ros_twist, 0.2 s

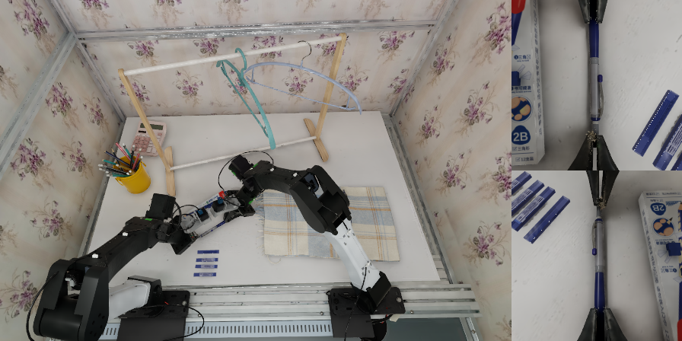R 265 106 14, -39 59 -71, 84 55 0, 8. L 198 210 26, 23 -39 -89, -84 -54 2, 5. Camera -129 -7 923, 54 1 -84, -1 -100 -2

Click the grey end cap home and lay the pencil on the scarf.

right_twist: {linear: {x: 0.000, y: 0.000, z: 0.000}, angular: {x: 0.00, y: 0.00, z: 0.00}}
right_gripper: {position: 0.000}
left_twist: {linear: {x: -0.026, y: 0.005, z: -0.031}, angular: {x: -0.16, y: -0.05, z: 0.01}}
left_gripper: {position: 0.000}
